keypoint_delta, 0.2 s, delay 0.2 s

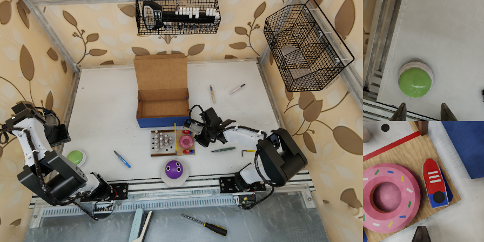R 66 863 375, -45 87 21, 40 -1 91, 0. L -507 744 310, -7 99 16, 92 0 39, 38. Camera 889, -1 88 48, 100 1 0

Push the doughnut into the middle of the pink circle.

R499504505493496500492496500 L500500500504500502496500498
